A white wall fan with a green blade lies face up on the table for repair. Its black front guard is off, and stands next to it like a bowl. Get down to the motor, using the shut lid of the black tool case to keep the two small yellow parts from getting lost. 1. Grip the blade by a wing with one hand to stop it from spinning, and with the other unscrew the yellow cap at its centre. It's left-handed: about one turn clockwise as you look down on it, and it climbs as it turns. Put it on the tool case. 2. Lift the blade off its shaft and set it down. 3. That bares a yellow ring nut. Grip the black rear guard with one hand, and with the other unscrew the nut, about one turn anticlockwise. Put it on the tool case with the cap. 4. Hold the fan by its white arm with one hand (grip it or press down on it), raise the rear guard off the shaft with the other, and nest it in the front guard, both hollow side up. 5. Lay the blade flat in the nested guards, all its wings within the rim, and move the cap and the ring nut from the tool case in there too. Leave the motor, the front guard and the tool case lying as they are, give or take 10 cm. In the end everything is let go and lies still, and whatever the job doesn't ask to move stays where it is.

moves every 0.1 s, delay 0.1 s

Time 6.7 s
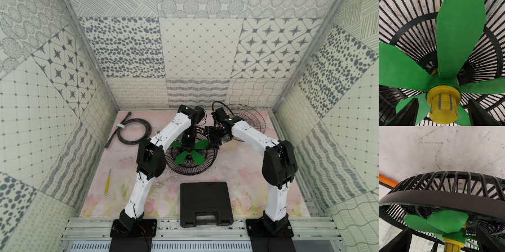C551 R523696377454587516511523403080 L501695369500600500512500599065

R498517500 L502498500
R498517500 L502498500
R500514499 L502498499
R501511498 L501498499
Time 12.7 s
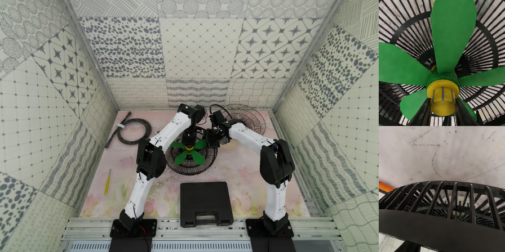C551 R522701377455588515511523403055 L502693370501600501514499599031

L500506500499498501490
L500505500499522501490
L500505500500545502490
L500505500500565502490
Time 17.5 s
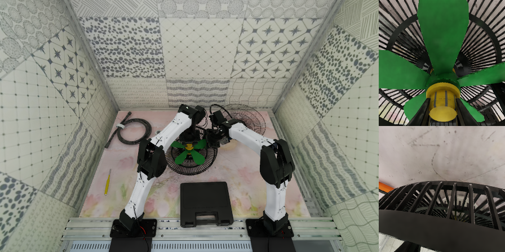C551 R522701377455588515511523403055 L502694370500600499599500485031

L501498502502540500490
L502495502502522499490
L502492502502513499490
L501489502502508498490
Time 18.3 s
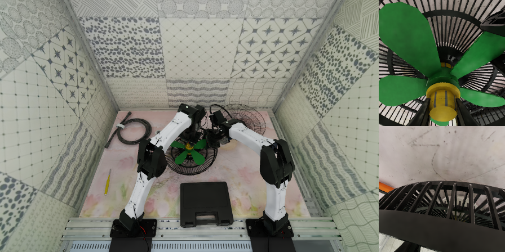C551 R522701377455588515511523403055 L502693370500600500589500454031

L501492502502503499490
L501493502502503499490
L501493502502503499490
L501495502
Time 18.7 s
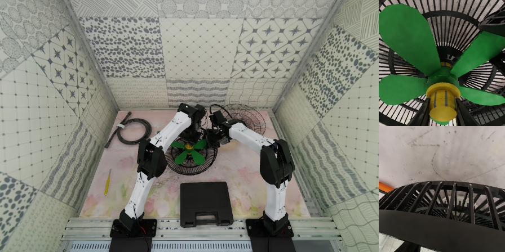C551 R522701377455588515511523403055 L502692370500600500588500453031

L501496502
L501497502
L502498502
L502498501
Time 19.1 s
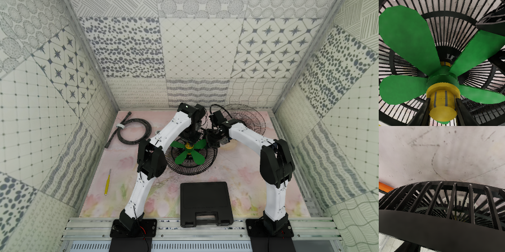C551 R522701377455588515511523403055 L502692370500600501587500451031

L501498501
L501498501
L501498501
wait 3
L501495501502499498490
L501491501503499498490
L500486494504499497490
L498483485503499497490
L495487468500498500490
L495491458498497501490
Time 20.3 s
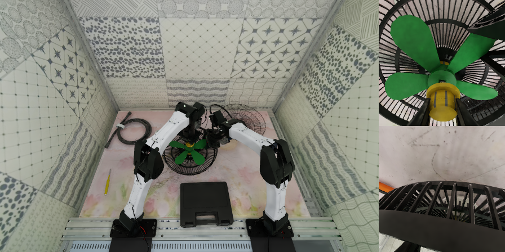C551 R522701377455588515511523403055 L502685368505600507587499451031

L497499462496497502490
L498504462495498503490
L499508461495498504490
L498512453493499505490
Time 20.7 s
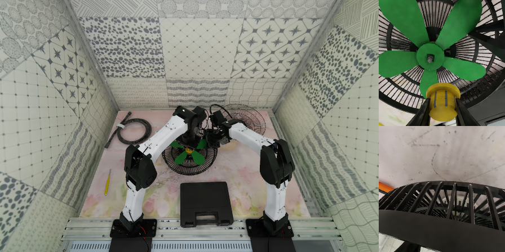C551 R522701377455588515511523403055 L503683357504600506588499452031

L502510450494502504490
L504508451496505503490
L506509452496506503490
L503508467497504503490
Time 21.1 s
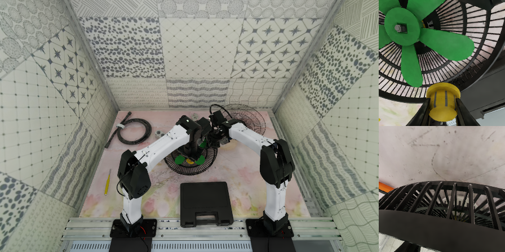C551 R522701377455588515511523403055 L505684341502600503584500446031

L506511469497505503490
L509515467497507503490
L511517460497510503490
L516519456497512503490
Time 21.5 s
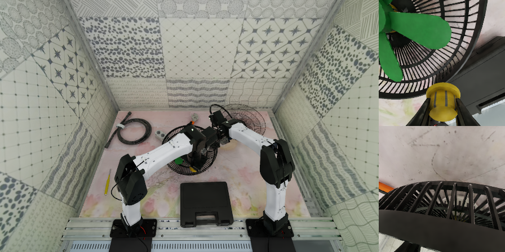C551 R522701377455588515511523403055 L509686333502600503580500440031

L518520459497512503490
L518522463498511503490
L518528466498510503490
L517534468497509504490
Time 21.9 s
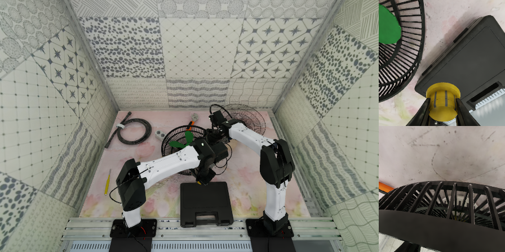C551 R522701377455588515511523403055 L518690319504600502568499427031

L513533476497507504490
L510538482497505505490
L507544485497503506490
L501546488497501506490
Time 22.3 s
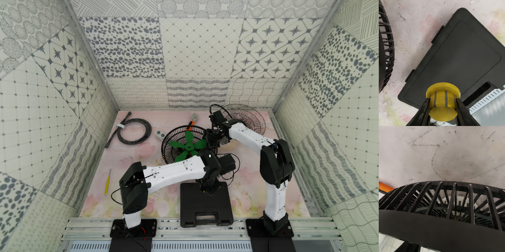C551 R522701377455588515511523403055 L523695313506600503562499421031

L498543492497500506490
L495532495497499506490
L495524497497499505490
R500496500 L494520497497499506490
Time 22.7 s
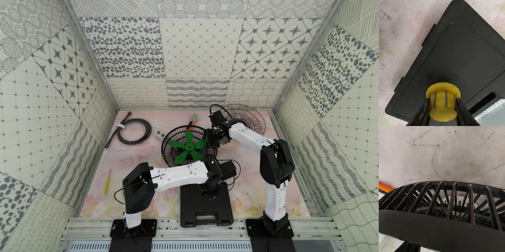C551 R522701377455588515511523403055 L525701312506600503561499421031

R500492500 L491520495497499507490
R500482500 L490520495496499507490
R500471500 L489520495496499508490
R505462500 L490517495497499507520
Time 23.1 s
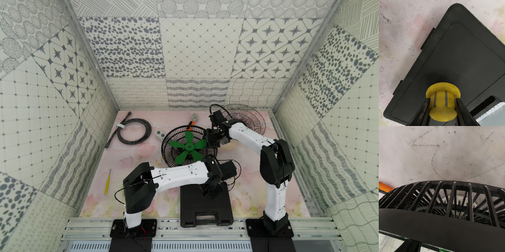C551 R522699377456588515511522403055 L525704312504600502561499421031

R510458499 L493510497498499505520
R525463496 L495501498499500502515
R537466493 L497495499
R535472494 L498495499
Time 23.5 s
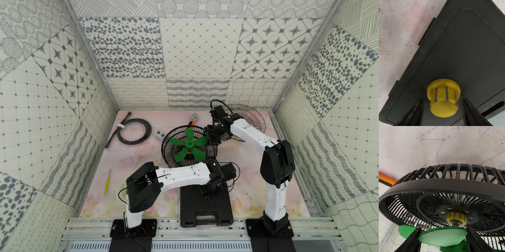C551 R523692377454588514512522403055 L523706311501600501562500421050

R545476493 L498490499
R549484490501500498490 L499485500
R548490487 L500480500
R547490486500497499490 L500474503500501499506
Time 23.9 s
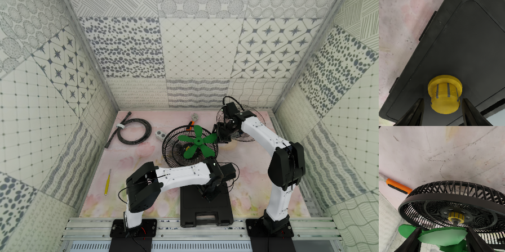C551 R537689378457589516509522403055 L522706311499600500562501421050

R546488487501497500490 L497471505501502498506
R545487486501496500490 L493470507501503498500
R529487486501496501490 L493476505501503498500
R528488484501496501490 L489473510501505497505
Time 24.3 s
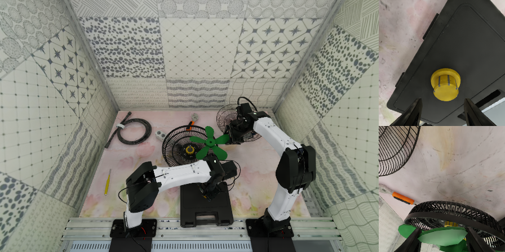C551 R554689377459590517508522403055 L521701311497600499561501421055

R531491482501496502490 L485470515502508496505
R538491479500496502490 L481467519502510496500
R543492479501497501490 L478468523503512495506
R542492477501496501490 L477471525503514495506
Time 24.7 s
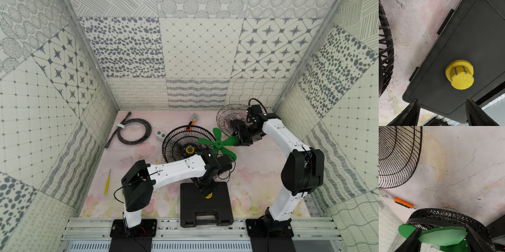C551 R564689374459590517509522403055 L516698316497600499558501418061

R538494473501495501490 L476474527503515496500
R536495472501495502490 L478478529503516497505
R536497471501496502490 L482481531503517497505
R535498471500496502490 L486481533504518497500
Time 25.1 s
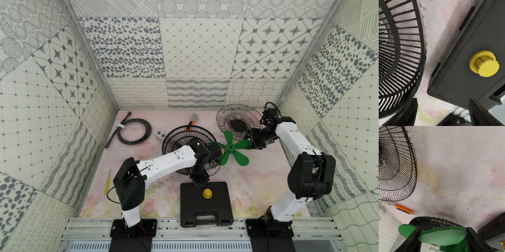C551 R580691368460590518509523403055 L508693326499600500549500413069

R533502471500495501490 L492481537504518496506
R531505471501495501490 L495484540504518497506
R529507471501495502490 L497490540503518498500
R527511474502495502490 L498494540503518500500
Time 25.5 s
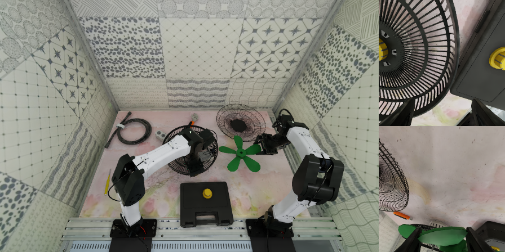C551 R593695361461591517509522403055 L506689339503600503537502407074

R525515477502495502490 L497495540502518500500
R522517478502495502490 L498493539503518500500
R518522482503496502490 L497492542503518500500
R515527485503496502490 L496492542503518500500
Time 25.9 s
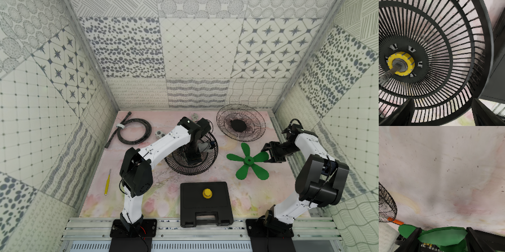C551 R603702355461591517510522403055 L505689351503600504525503403074

R511527488502496502490 L496493539502517500500
R506530492502497502490 L495500536501517501500
R503534496501497502490 L495506535499517502500
R499531497501498503490 L496515527497515503500
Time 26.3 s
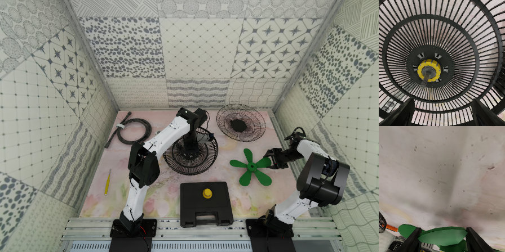C551 R606712352462591517512523404055 L505690365503600506512505401074

R499526498501499503490 L496523520496512504500
R499513499 L497527507496509503500
R498504499 L499528503497506502500
R498501498 L501525502500504500500
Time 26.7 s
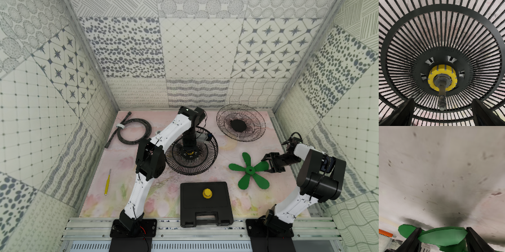C551 R606719352460590517512524404055 L503699369499600500504500400074

R499501497 L502524503501503499500
R499501497499500502514 L503519505502502498500
R499501496498500501513 L504512507503502497500
R499499496498499501513 L504504508504502497500
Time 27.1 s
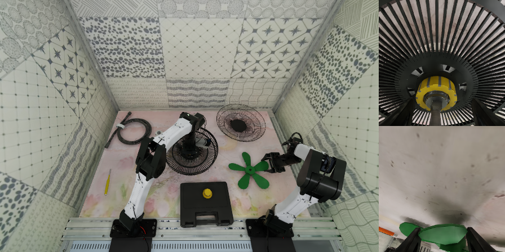C551 R606719352460590518512525404061 L502706368498600498504498400074

R500496496 L503500506503502497500
R502489495 L503496505502502498500
R504482495 L502496503502502498500
R501471496500499499494 L502496503502502498500
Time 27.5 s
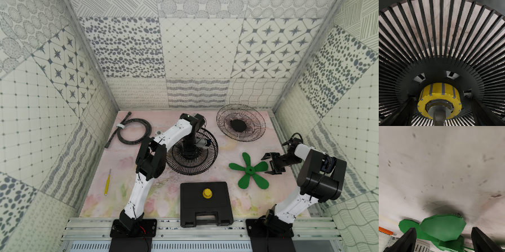C551 R607718351459590517513524404069 L503708369498600499503499400074

R496462497502497498494 L502496503502502498500
R482458496503494496492 L502496502
R472458495504491495500 L501496501
R471466495503491495500 L501496501
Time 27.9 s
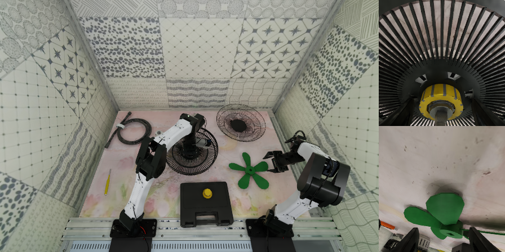C551 R605710350459590518516526405061 L503708369499600500502500400074

R469471495502492494500 L501496501
R468475495501493493500 L501496500
R462475495502492492500 L501496500
R473479496502495494500 L501496500
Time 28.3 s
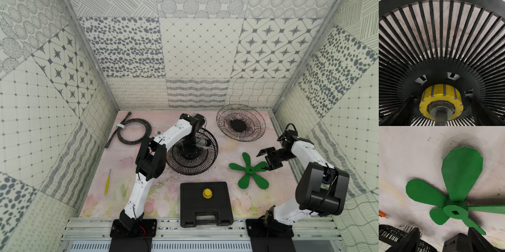C551 R591702350461591516532529410060 L503708369499600501501501400074

R475480496502496493493 L501496500
R473481496502496493493 L500496500
R466478497503494492500 L500496499
R474479498504496493500 L500497499
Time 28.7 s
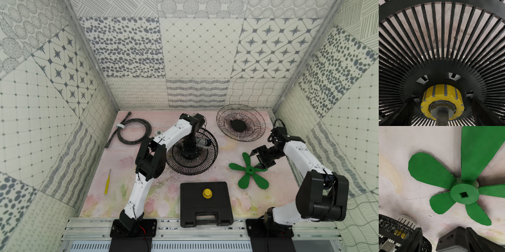C551 R582699348464592514540529413054 L503708370500600501501501400074

R476479500504497493500 L500497499
R473480501505496492500
R465479501506494492500
R474481502506496494500
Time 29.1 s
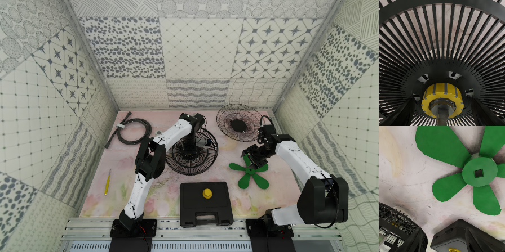C551 R568696346467594511552528419054 L503707370500600501501501400074

R476482503506498494500
R473483504506497493500
R464483504507494492500
R472486504506496494500
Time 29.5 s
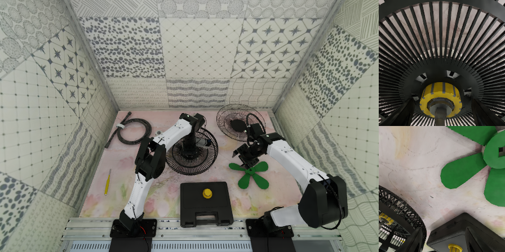C551 R557692345470595512561528426054 L503707369500600501501501400074

R474490505504497493500
R471491505504497493500
R463489505506494492500
R472489503505496494500
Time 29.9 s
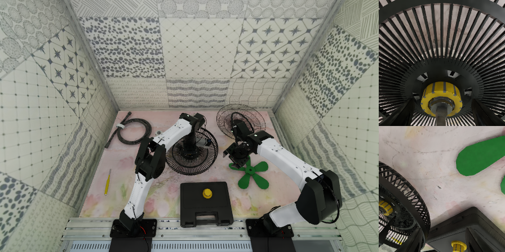C551 R546691345474596511569527433054 L503707370500600501501501400074

R474492504505497494500
R475495505505497493500
R476497506505497493500
R478502505504498495500
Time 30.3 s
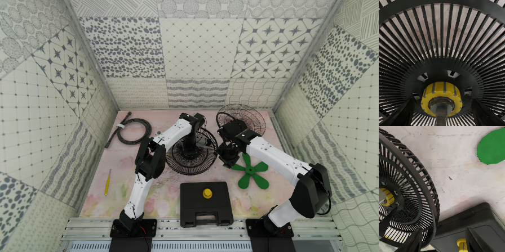C551 R536692345477597511576525439054 L503707370500600501501501400074

R486504508504500496500
R488505509505501497500
R490500510505501498500
R492500510506502499500
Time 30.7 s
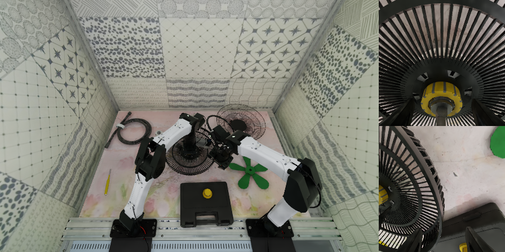C551 R532695344480598509578521441054 L503707370500600501501501400074

R495500511505503500500
R495502510505503500500
R496505508504502499500
R497507507503502498500
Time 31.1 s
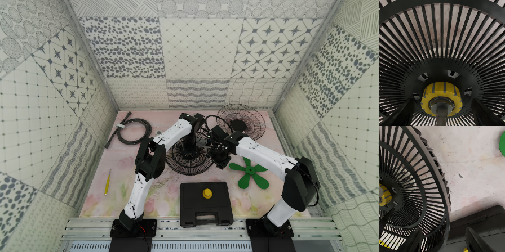C551 R531696346479597511577524441054 L503707370500600501501501400074

R498509505503502498500
R498508505503502498500
R499505504503502498500
R499502504503502498500
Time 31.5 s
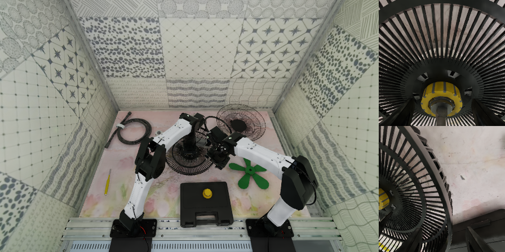C551 R530699347479597511577523441054 L503707370500600501501501400074

R500500504503502498500
R500500503503502498500
R501500503503502498500
R501500502503502498500
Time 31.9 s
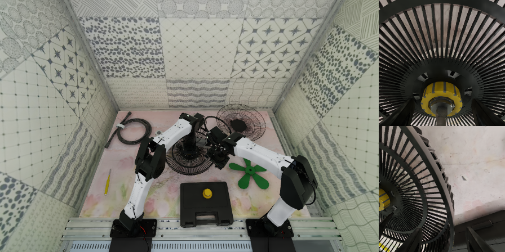C551 R530699347479597512577524441054 L503707370500600501501501400074

R501500502502502498500
hold
R501499502
hold
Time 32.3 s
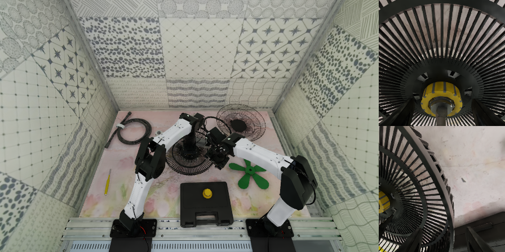C551 R530699347481597514577523440054 L503707370500600501501501400074

hold
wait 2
R500499499 L501501501
R502499498
R502499498500499501460 L501501501500500500461
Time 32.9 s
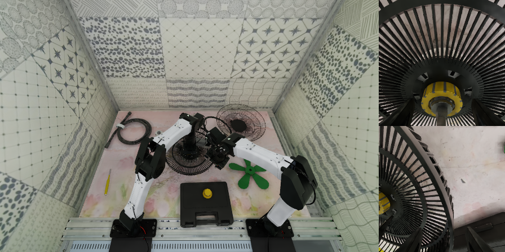C551 R530699347481597514577523440054 L504706370501600502501502400074

R502499498500499501460 L500502500499500501461
R502499498500500501465 L500503500499500501478
R501498498500500501486 L500503499499500501490
R501498498 L500503500499500501490
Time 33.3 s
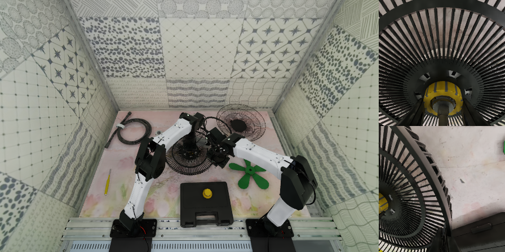C551 R531700347482597514577523440004 L504706370501600502501502400047

R501497499 L499503500499500501490
R501497499 L499503500
R501497499 L499503500
R501497499 L500503499499476500490
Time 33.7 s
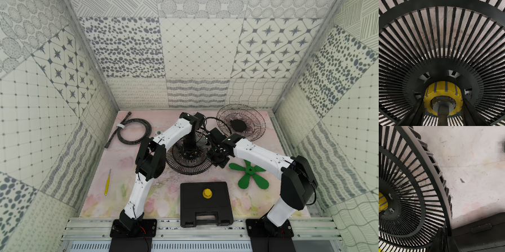C551 R531700347481597514577523441004 L504706370500600501501501400047

R501497499 L500504500499452499490
R500497500 L500504500499433499490
R499498500 L499505500498423499490
R499498500 L499504500499418499490
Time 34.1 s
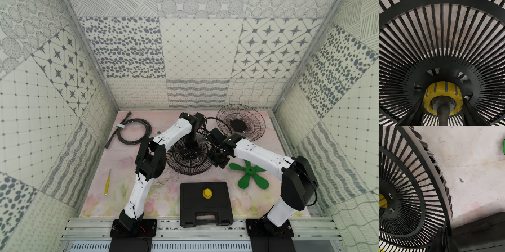C551 R531700347481597514577523441004 L504706370500600501550500413047

R499498500 L499504501499415499490
R500498500 L499504501499414499490
R499498500 L499504501499413499490
R499498501 L499504501499412499490
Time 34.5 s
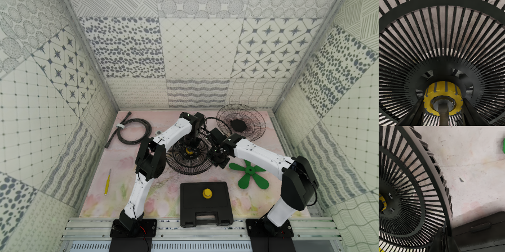C551 R531699346481597514577523440004 L503706370501600500593500464047

L499504501499410499490
L499504501499410499490
L498504502499409499490
L498504502498408499490
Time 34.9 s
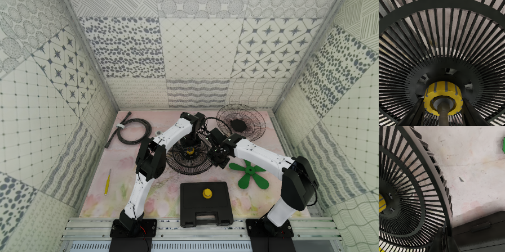C551 R531699346481597513577523440004 L503705370500600501586499551047

L498504501498408499490
L498503501499431499490
L497502501499455500490
L497502501499475500533
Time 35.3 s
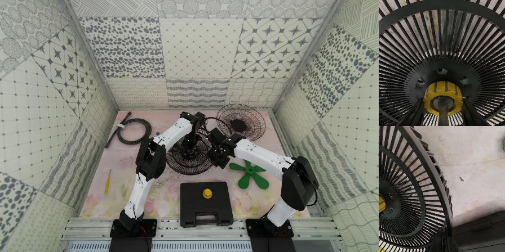C551 R531699346480597513577524440004 L503705370501600501534499594047

L498502500499486500533
L498502500500492501522
L497503500500496502500
L497503500
